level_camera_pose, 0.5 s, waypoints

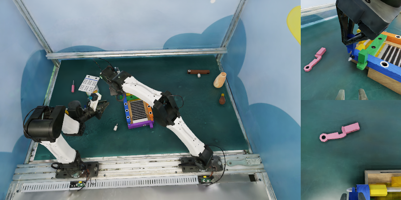R -172 844 605, -11 87 49, 98 0 21, 11. L -245 853 523, 66 24 71, 74 0 -68, 16. Camera 946, 0 84 54, 100 0 0
R457711401489587549598500521011 L439713381566524571574500432016

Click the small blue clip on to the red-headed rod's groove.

R457711401488587549598502522000 L439713381566524571574500432015
